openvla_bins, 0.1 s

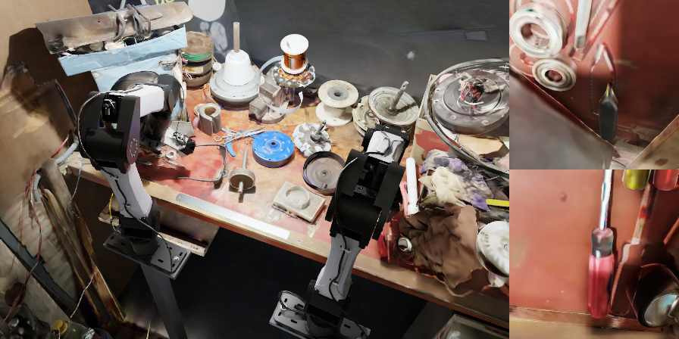R 301 118 1089, 18 74 64, 98 -10 -16, 41. L -295 -66 1251, -35 41 84, -21 84 -50, 46. Camera 999, 0 -64 -77

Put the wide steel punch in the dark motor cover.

128 130 129 128 128 128 116 127 129 130 127 128 128 126
